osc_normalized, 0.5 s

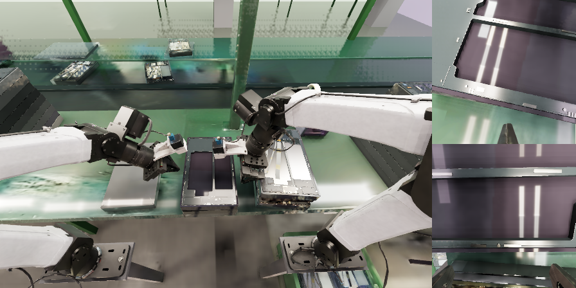R 222 -110 92, -2 25 -97, 100 -3 -3, 95. L 226 97 84, 11 -64 -76, -98 -18 1, 0. Camera -71 -17 557, 64 -3 -77, -3 -100 1

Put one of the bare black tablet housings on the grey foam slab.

[-0.001, 0.018, -0.072, -0.029, 0.006, -0.007, -1.00, 0.001, -0.013, -0.075, -0.015, 0.000, -0.002, 1.00]
